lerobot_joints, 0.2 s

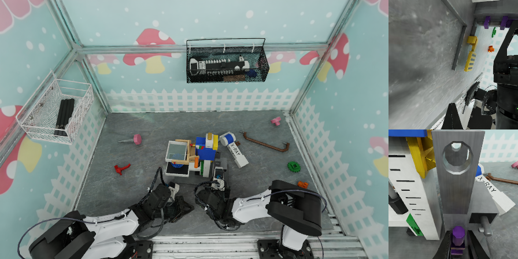R joints 67 101 36 22 68 40, 270 -59 92, 96 -11 -26, -10 -99 2, 22. L joints -47 65 10 19 23 -75, 145 55 54, 22 -81 -55, 18 -52 83, 0. Camera -121 48 892, 63 -1 -77, -1 -100 0
{"right_j1.pos": 67.4, "right_j2.pos": 101.2, "right_j3.pos": 36.3, "right_j4.pos": 21.6, "right_j5.pos": 67.8, "right_j6.pos": 40.2, "right_grip.pos": 23, "left_j1.pos": -46.8, "left_j2.pos": 65.4, "left_j3.pos": 9.7, "left_j4.pos": 19.1, "left_j5.pos": 23.4, "left_j6.pos": -74.8, "left_grip.pos": 0}

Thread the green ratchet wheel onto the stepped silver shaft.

{"right_j1.pos": 67.4, "right_j2.pos": 101.1, "right_j3.pos": 36.7, "right_j4.pos": 21.6, "right_j5.pos": 68.2, "right_j6.pos": 40.7, "right_grip.pos": 22, "left_j1.pos": -46.8, "left_j2.pos": 65.4, "left_j3.pos": 9.7, "left_j4.pos": 19.1, "left_j5.pos": 23.4, "left_j6.pos": -74.8, "left_grip.pos": 0}
